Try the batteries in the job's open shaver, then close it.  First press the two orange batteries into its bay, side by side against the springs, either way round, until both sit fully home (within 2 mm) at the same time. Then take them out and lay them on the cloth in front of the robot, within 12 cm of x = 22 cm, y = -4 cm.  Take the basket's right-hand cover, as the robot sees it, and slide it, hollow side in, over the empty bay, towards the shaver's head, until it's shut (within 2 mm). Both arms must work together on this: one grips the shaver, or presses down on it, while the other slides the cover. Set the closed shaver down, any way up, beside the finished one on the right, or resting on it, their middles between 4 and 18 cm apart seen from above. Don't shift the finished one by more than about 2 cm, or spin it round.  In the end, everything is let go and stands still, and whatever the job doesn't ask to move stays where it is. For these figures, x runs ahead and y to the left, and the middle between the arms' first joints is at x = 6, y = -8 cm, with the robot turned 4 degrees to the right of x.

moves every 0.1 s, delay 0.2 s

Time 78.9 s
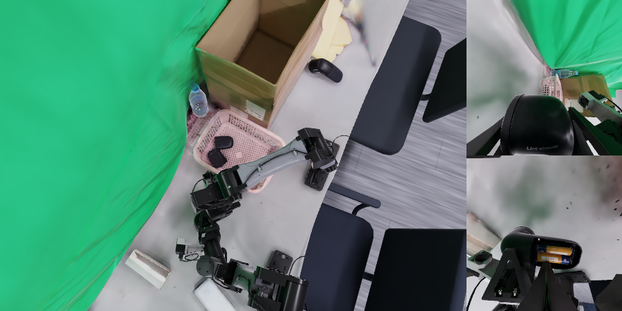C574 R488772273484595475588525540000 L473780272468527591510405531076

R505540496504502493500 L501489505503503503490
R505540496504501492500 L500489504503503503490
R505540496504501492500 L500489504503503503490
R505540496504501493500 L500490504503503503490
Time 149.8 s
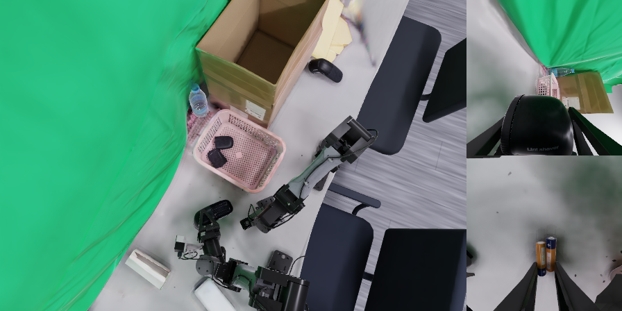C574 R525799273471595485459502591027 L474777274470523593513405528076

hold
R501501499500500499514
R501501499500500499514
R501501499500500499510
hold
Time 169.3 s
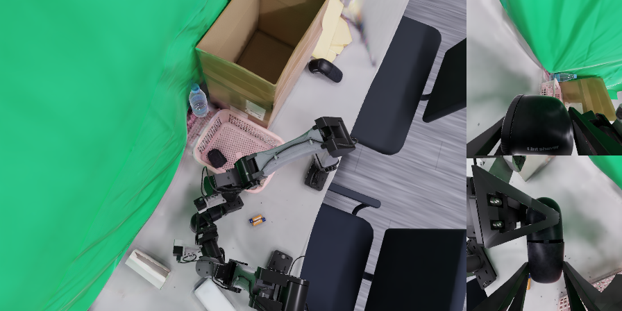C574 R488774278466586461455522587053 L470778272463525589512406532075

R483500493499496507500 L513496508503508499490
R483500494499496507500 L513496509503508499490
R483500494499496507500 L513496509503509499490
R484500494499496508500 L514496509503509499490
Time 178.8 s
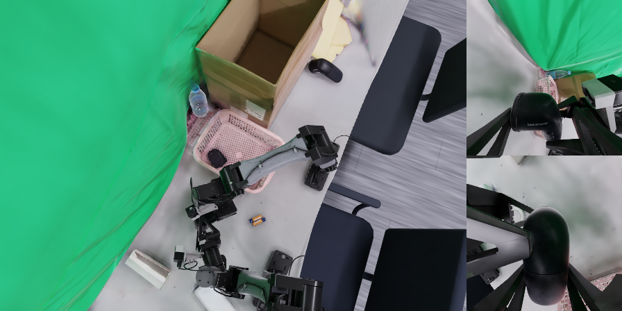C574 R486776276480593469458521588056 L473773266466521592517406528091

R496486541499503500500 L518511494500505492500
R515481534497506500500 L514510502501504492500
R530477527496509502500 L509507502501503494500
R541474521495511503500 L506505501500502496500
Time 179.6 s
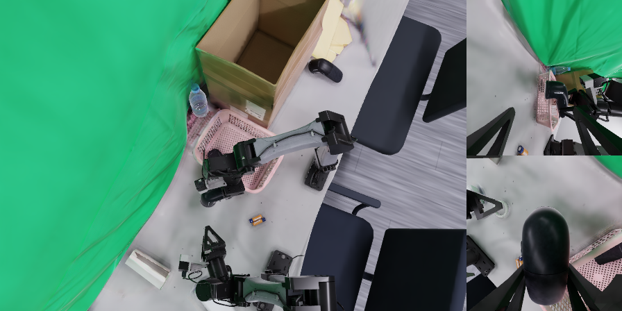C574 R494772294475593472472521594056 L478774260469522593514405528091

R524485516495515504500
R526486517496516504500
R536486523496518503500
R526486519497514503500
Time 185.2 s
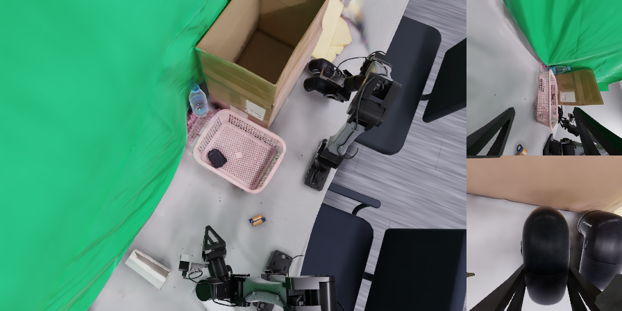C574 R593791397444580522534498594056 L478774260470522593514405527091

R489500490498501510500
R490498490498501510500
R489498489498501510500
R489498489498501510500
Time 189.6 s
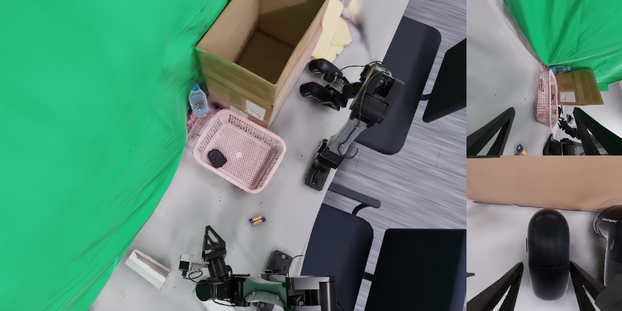C574 R590794392434573519536508593073 L478774260470522593514405527091

R508451498
R505436497
R503448496
R500468493
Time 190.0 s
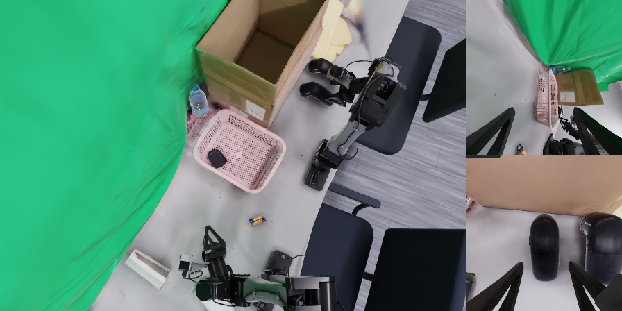C574 R593784393435573521536506593073 L478774260470522593514405527091

R498490491496499500500
R500497494497499500500
R502497497
R503498499
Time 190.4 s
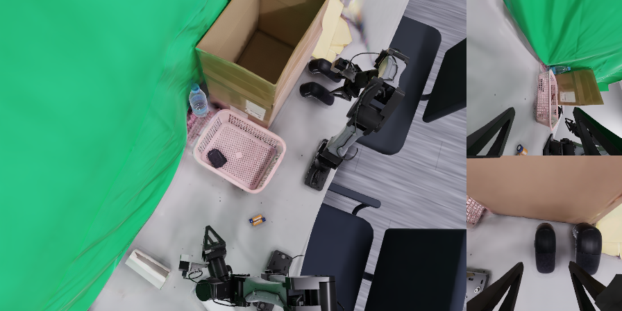C574 R593774392435573521535505593073 L478774260470522593514405527091

R503498501
R503499502
R502499501
hold
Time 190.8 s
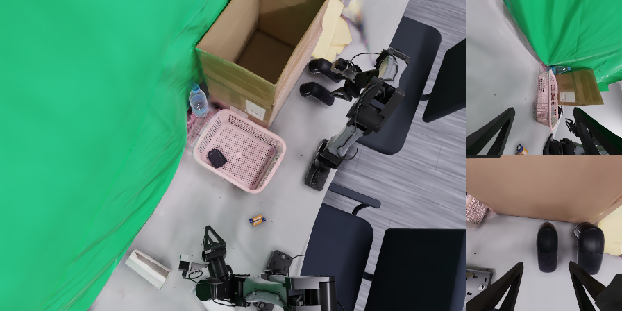C574 R593773391435573520535506594073 L478774260470522593514405527091

hold
hold
hold
hold
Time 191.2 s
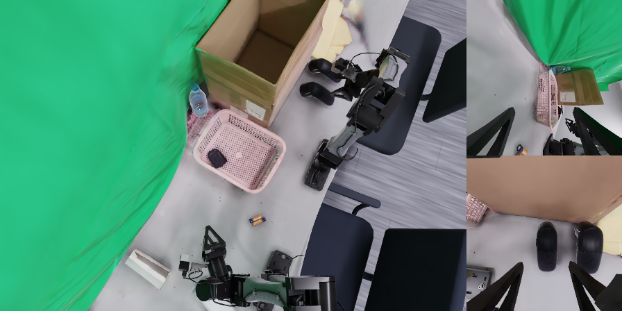C574 R594773391435574519535506594073 L478774260470522593514405527091

hold
hold
hold
hold
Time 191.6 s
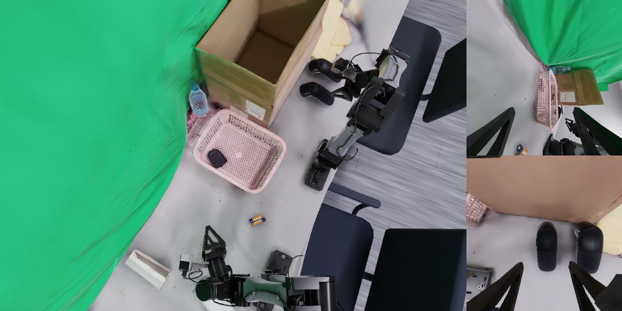C574 R594773391435574519535506594073 L478774260470522593514405527091

hold
hold
hold
hold
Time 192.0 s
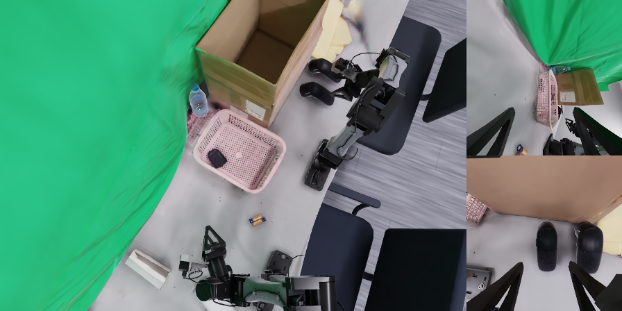C574 R594773391435574520535506594073 L478774260470522593514405527091

hold
hold
hold
hold
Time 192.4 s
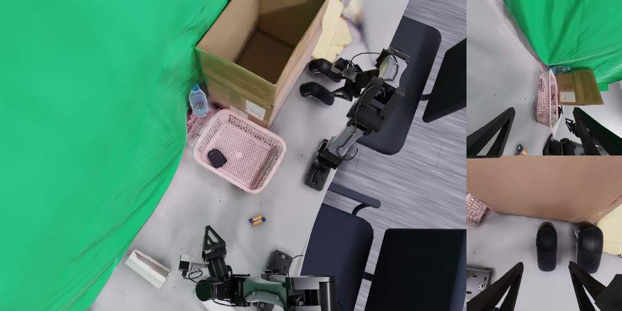C574 R594773391435574520535506594073 L478774260470522593514405527091

done
